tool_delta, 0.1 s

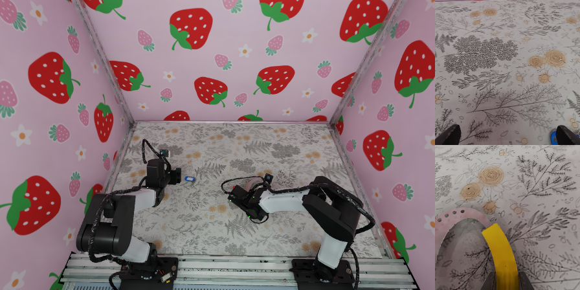R 182 845 418, 36 67 64, 87 -1 -48, 19. L -224 802 528, 6 57 82, 100 1 -8, 82. Camera 880, -1 77 64, 100 1 0

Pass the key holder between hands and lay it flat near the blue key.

R529480461509498493481 L514542480483489518492
